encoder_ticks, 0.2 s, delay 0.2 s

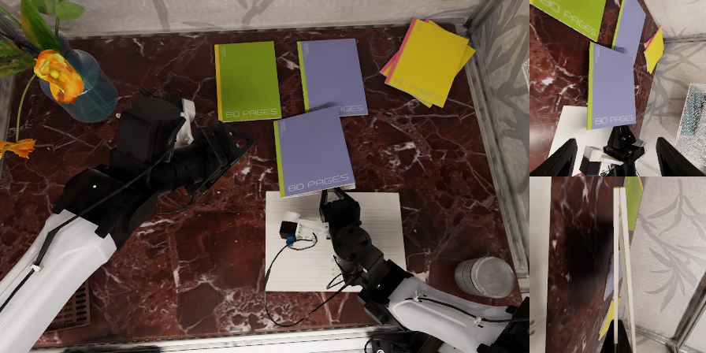R joints 41 91 17 48 32 -85, 319 -142 82, 93 11 -35, 33 18 93, 2. L joints -28 92 72 -24 23 -64, 357 35 204, 39 -67 -63, 25 -59 77, 73. Camera 154 8 758, 27 -3 -96, -6 -100 2
2517,3080,2247,2598,2411,1085,2,1732,3094,2866,1777,2314,1319,73

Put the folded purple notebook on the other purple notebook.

2340,3148,2354,2720,2201,1025,0,1740,3061,2843,1544,2269,1556,66
